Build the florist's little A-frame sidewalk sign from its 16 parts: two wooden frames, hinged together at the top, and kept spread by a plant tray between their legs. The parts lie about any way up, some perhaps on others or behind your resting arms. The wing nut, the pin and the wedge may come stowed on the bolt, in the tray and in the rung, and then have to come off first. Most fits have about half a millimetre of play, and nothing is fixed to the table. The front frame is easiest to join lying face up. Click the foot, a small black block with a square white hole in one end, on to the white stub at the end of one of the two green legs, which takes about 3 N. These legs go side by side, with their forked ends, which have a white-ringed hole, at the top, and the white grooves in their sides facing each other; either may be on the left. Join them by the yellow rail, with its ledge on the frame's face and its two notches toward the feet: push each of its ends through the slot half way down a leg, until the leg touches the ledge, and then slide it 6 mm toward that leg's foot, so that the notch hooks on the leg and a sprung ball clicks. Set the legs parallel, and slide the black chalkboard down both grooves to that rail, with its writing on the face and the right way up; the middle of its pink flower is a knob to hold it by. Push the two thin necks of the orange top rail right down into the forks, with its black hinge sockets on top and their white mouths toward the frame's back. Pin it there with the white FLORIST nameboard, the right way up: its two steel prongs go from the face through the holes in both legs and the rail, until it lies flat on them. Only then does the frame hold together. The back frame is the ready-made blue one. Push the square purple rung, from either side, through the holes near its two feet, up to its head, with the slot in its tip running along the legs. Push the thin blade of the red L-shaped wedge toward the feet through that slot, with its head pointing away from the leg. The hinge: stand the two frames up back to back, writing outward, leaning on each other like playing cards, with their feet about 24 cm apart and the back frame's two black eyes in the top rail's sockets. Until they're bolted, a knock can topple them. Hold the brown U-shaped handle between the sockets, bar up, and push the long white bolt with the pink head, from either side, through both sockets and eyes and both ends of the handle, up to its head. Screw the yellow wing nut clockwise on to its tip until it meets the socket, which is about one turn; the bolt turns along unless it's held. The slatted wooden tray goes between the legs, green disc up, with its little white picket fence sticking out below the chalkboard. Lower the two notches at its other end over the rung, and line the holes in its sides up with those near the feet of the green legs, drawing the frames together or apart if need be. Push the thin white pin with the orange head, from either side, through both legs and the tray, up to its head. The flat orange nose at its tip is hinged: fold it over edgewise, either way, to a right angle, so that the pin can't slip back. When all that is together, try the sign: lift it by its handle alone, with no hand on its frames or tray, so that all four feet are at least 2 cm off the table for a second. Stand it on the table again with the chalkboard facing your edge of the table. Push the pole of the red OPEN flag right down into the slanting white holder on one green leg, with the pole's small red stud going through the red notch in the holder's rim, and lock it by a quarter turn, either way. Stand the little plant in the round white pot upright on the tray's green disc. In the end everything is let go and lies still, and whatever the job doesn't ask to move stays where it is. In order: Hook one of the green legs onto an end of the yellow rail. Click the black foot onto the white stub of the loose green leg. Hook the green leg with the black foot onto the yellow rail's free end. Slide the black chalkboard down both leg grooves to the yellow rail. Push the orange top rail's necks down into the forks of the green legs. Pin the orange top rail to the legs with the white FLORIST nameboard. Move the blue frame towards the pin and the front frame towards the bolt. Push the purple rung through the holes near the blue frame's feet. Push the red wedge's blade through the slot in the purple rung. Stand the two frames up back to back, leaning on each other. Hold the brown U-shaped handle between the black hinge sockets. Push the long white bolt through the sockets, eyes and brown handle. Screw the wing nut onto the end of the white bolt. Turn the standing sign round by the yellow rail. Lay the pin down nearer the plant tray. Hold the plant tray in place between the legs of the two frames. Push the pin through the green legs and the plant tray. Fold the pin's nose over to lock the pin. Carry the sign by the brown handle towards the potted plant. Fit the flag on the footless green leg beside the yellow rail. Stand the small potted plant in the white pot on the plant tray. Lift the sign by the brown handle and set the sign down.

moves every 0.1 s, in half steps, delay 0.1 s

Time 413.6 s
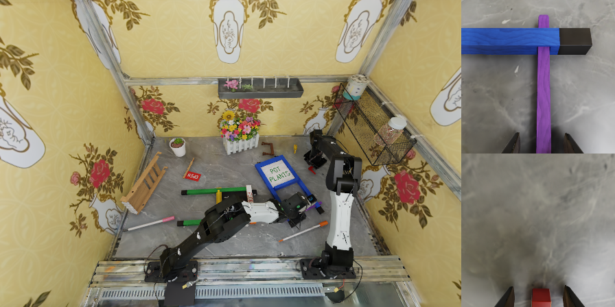C549 R614722414521597515556501417041 L579720346562572532540506408038

R498498500502502500460 L500500500502500500462
R498496500502500500481 L500500500500500500483
R500496502502500500488 L500500500500500500490
R500496502502502500488 L500500500500500500490
R498496502502502500488 L500500500500500500490
R500496502
R500496502
R500496500
R500496502
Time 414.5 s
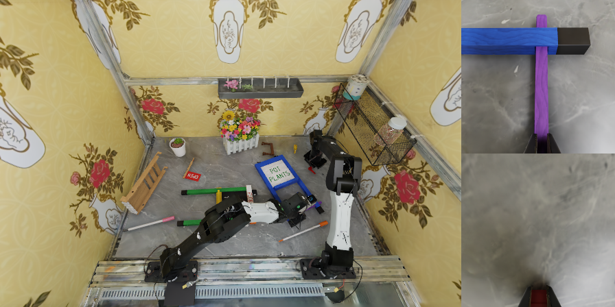C549 R614722413521597515556501417013 L579720346562572532540507408010

R500496502
R502496502
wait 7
R497480494
R497464486
R490454453500506502490
R485444419502512502490
